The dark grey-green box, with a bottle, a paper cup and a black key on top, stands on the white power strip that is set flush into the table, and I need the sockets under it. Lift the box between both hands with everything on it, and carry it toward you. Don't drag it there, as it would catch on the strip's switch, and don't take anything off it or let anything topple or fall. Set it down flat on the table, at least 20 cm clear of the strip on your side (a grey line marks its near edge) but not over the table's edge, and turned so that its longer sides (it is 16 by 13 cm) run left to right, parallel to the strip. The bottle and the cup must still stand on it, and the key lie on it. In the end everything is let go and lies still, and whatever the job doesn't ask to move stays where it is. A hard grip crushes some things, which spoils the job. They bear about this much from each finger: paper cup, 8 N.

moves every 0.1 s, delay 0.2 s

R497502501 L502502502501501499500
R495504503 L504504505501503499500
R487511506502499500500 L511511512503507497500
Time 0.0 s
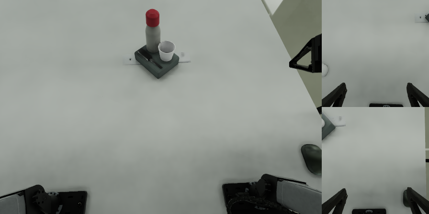C564 R586565311500589545600499504093 L407562306496587549600502504093

R482515510504499500500 L517515519505510496500
R474520514507499500500 L524522528508515494500
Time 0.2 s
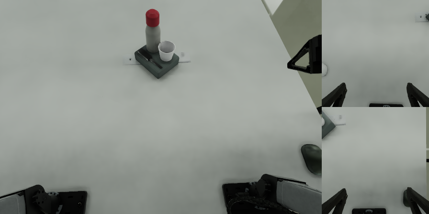C564 R584567312499590543600499506093 L408564306497588548600501503093

R469520518509500500500 L530523535512519493500
R462524522512501501500 L535527544515522491500
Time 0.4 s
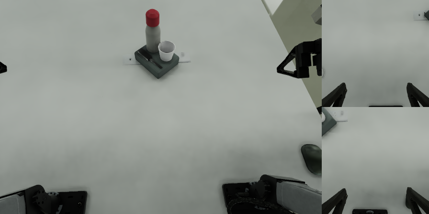C564 R580572312497590543600499509093 L410569309502588548600499498093

R457527526513502501500 L539528551518525490500
R451532529515503501500 L543531559520528489500
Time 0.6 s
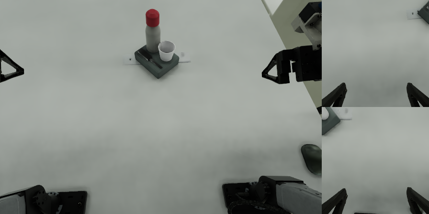C564 R573578313496590544599498512093 L415576313510586549599494489093

R447534532516503502500 L546536565521530488500
R444536535517504503500 L549541570522532487500
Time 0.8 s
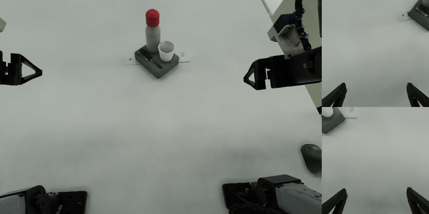C564 R564585315495589545599497516093 L421582319521583552597490477093

R441536538518504504500 L552541572523533486500
R439538541518504504500 L554538572525534485500
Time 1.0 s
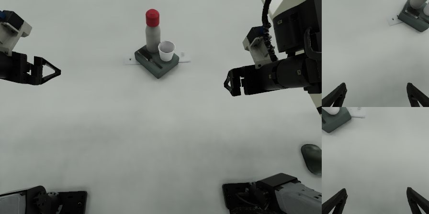C564 R555594317494587549598496518093 L427592328534578552592485463093

R437539541519504504500 L555536571526535485500
R439535542520504505500 L556533565527535484500
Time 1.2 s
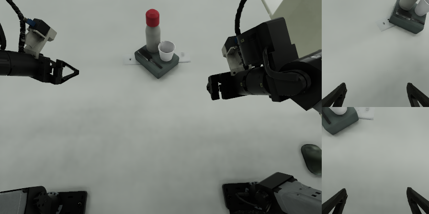C564 R545603320494585552598494520093 L434602338547572551584481449093

R440532543520503506500 L555529562527535484500
R446526544519503507500 L554518559528535484500
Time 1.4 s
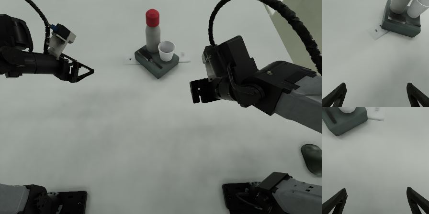C564 R535612324494583556597492522093 L442614347560565547574479436093

R450522544519502507500 L553512554528534484500
R456516543518502507500 L550508542525533484500
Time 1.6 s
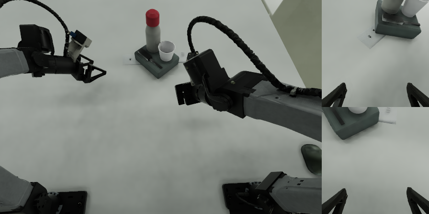C564 R526620329493580560597492523093 L449622357571557542561480424093

R459510543517501507500 L548510532521532485500
R464501543517500507500 L543508521518530486500
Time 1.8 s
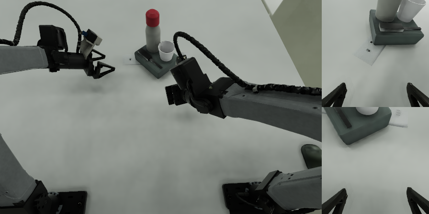C564 R521627333492577564597491523093 L456625366580547537548486413093

R469496542516500506500 L539508514514527487500
R476494537514499505500 L533506504509524488500
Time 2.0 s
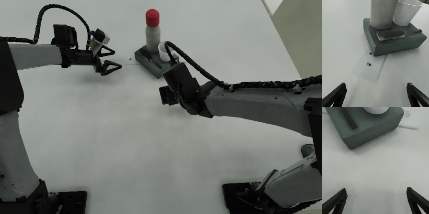C564 R516631338491574567597491523093 L462628372587539530535493406093

R481493533512499504500 L529506499506521489500
R487492526510499503500 L522504493503516491500
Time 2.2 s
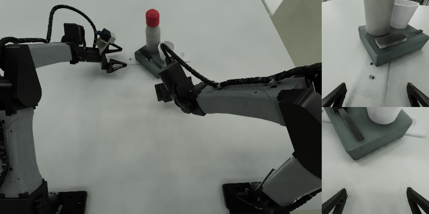C564 R512633343489570570597492523093 L467629376592534522524499403093

R490491522509499502500 L516504490501513492500
R493491517507500502500 L510502489499509494500
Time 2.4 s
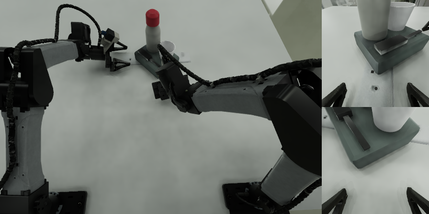C564 R510633345487568572597492524093 L471630377594530516516503401093

R495491514506501502500 L507501491498506495500
R496492511505501502500 L505502491497505496500
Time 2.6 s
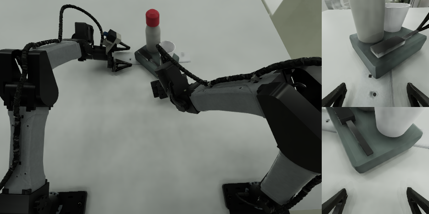C564 R509633347487566574597492525093 L472630376595528513513504401093

R496492510504501501500 L505502492497504496500
R497493510504501501500 L505502493497504496500
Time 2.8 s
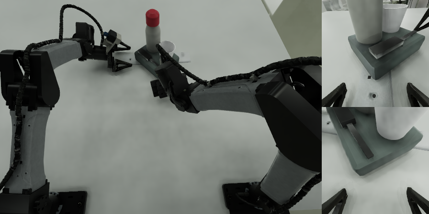C564 R509633347486566574597492525093 L472630376595528512512504401093

R497494510504501501500 L505502493497504496500
R497494509504501501500 L505502493498504496500
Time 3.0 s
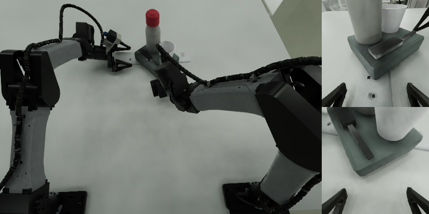C564 R509632347486566574597492525093 L472630376595528512511504401093

R497494509504501501500 L504502494498503496500
R498494509503501501500 L504503494498503496500
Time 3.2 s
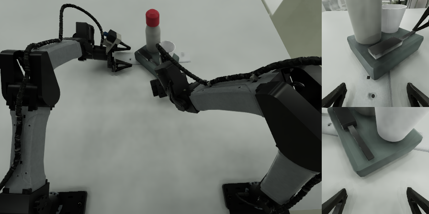C564 R509632347486565574597492525093 L472630376595528512511503401093

R498495509503501501500 L505503494497503496500
R498495509503501501500 L505503494497503496500
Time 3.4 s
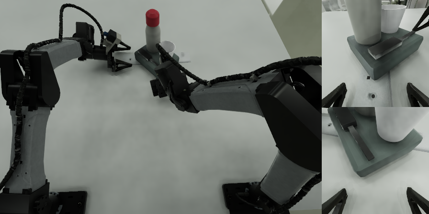C564 R509632348486565574597492525093 L472630376595528512511504401093

R497495509503501501500 L504503494497503496500
R497495508503501501500 L504503494497503496500
R497495508503501501500 L505503494497503496500
R497495508503501501500 L505503494497503496500
R497495508503501501500 L504503494497503496500
R496495510503501501500 L507503494498503496500
R496496511503501501500 L509503494497504496500
R496498513503501501500 L514503494497504496500
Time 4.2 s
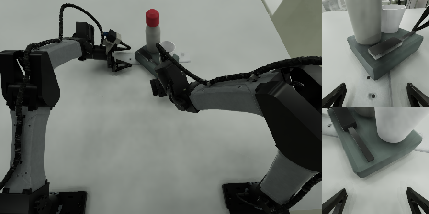C564 R508632348486565575597493525093 L472630376595528512511504401093

R496500515503501501500 L519504494497504496500
R495501518504501501500 L523503495497504496500
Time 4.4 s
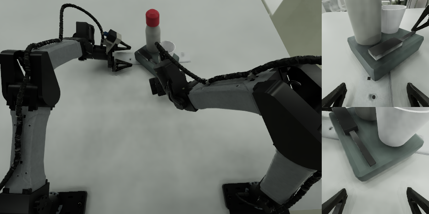C564 R508632350486564575597493524093 L473630376595528511511504401093

R494501519504501501500 L524504496497504497500
R494500519504500501500 L524506498496504497500
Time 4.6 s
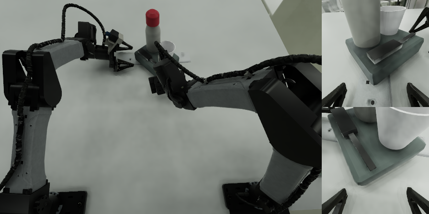C564 R507633352486564576597493524093 L476629376596527510509505401093

R494499520503500501500 L523507502496504497500
R495497517503500501500 L519506504497503498500
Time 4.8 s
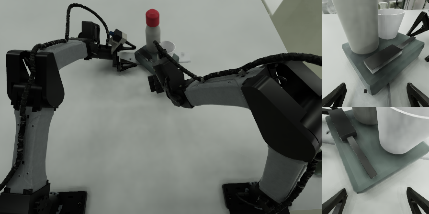C564 R506634354486563576597493524093 L480629375596527508508504400093

R495497513 L515505503497502498500
R496498507 L509505500496501498500
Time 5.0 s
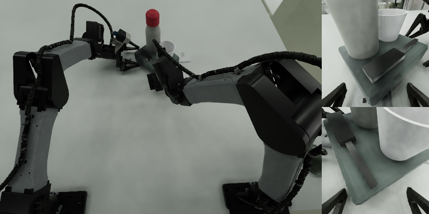C564 R506633357486562577597493523093 L483630377596526507506505400093

R497499504 L505505499496501498500
R498500503 L503506499497501499500
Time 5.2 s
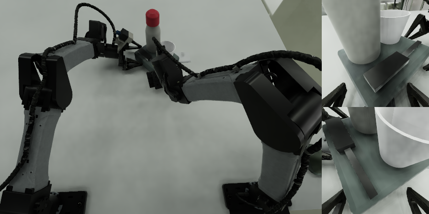C564 R505633358486561578597493523093 L484629377596526507506504400093

R498500503 L503506499
R498499503 L503506499
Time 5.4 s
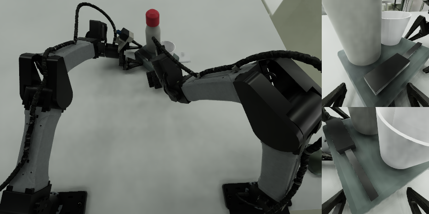C564 R505633358486561578597493523093 L484629377596526507506503400093

R498499503 L502506498
R498499503 L502506498
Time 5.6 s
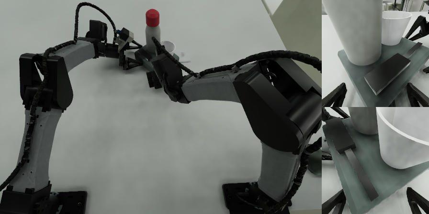C564 R505633358486561578597493523093 L484629377596526507506503400093

R498499503 L503506498
R498499503 L503506498
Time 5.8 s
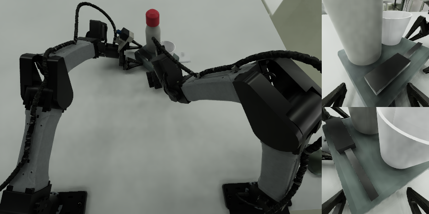C564 R505633359486561578597493523093 L484629377596526507506503400093

R498499503 L503506498
R498499502 L502506498
R498499501 L503506498
L502506498
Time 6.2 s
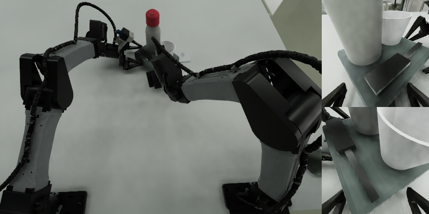C564 R505633359486561578597493523093 L484629377596526507506503400093

L502506498
L502506498
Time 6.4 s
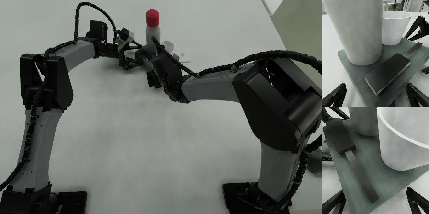C564 R505633359486561578597493523093 L484629377596526507506503400093

L502506498
L502506498
L502506498
L502506498
L502505498
L502504498
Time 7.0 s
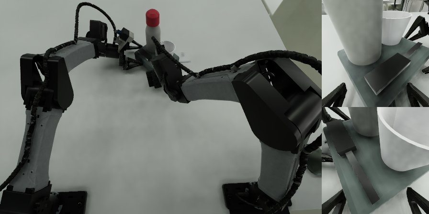C564 R505633359486561578597493523093 L485630377597525506506502400093

L502499499
L501497499
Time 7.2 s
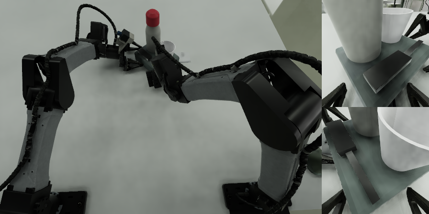C564 R505633359486561578597493523093 L485632377596526506506501400093

L501496500
L501497499
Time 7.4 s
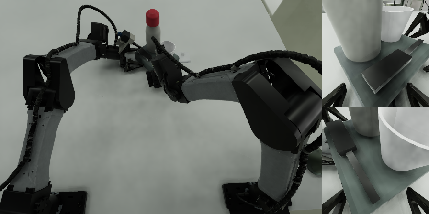C564 R505633359485561578597493523093 L485632377596526506506501400093

L501497500
R502500503 L503497501
R505500505500501501500 L506497502500501498500
R492490508503498504500 L517496492499505496500
R479481510506495508500 L527495481497508495500
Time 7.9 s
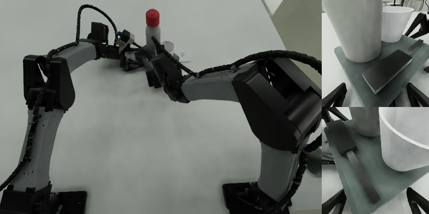C564 R505633360485561578597493524093 L485632377597525506506501400093

R466469509509491512488 L534493471495512493483
R456458509512487515488 L539492463493516491483
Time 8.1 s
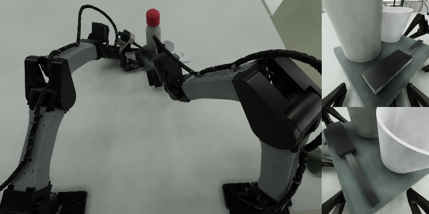C564 R505633361485560579597494523093 L487632377597525504505500400093

R448448509515485518493 L542484458494518489489
R441438509518483520500 L547477454496521487500
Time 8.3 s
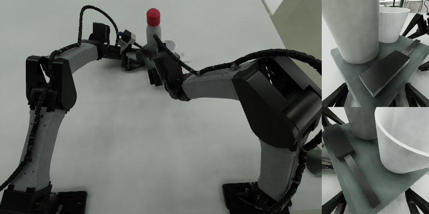C564 R506633362487560579597493521084 L486632378597524506505501400080

R440428509520484521500 L545465454499522485500
R438418509522484521500 L543452453503523484500
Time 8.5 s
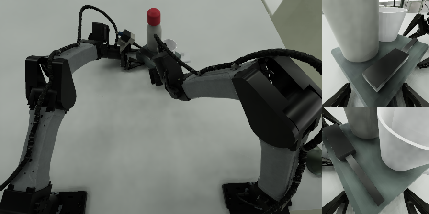C564 R506633362487560579597493521084 L486632378597524505505502400080

R439409509523484522500 L543441455506523484500
R439401509524484522500 L543429456509524483500
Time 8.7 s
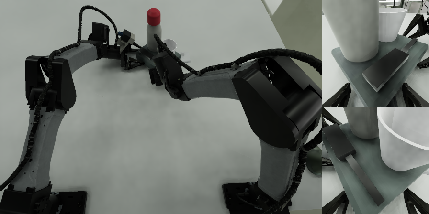C564 R506633362487560579597493521084 L486632378597523506505502400080

R441400501523481521500 L545427450509523484500
R442400493522479521500 L547424443510521485500
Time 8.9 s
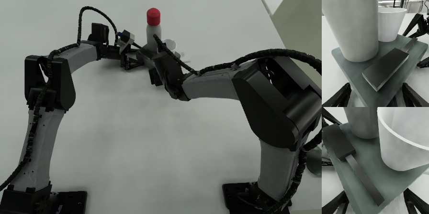C564 R506633361487560579597493522084 L486632377597523506505502400080

R442397486524476521500 L547423435511519486500
R444397483525474523500 L548424432512519487500
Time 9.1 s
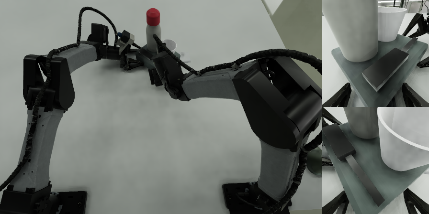C564 R506632360486561578597492523084 L485631375597524507507502400079

R444402479525472523500 L550431428513518488500
R444407476525470523500 L552438425513517489500
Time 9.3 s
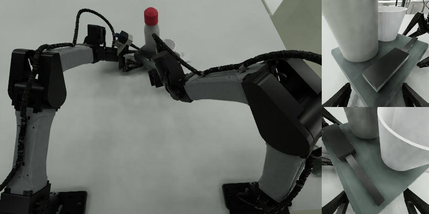C564 R505628356483560578596492527084 L484627371597524511510502401079

R444411470524468523500 L552443419513515490500
R443411467525467524500 L552444417514515490500
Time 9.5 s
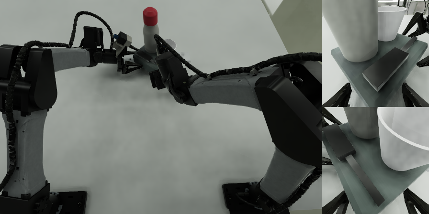C564 R506627352479560577594492532084 L484626366596525515515502401079

R443410464525465524500 L552442415515514490500
R442409462526464525500 L552440415516514490500
